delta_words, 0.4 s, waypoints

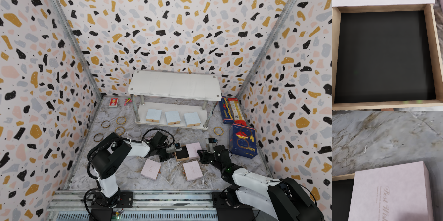R 215 820 364, -46 58 67, 87 46 20, 2. L 53 851 357, 65 76 11, 17 0 -99, 23. Camera 870, 1 77 64, 100 -2 0

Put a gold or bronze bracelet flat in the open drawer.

R right 11 down 23 near 15 tipnear 5 cw 1 tipright 3 open 1 L left 58 up 39 near 2 tipnear 1 ccw 1 tipleft 2 open 1
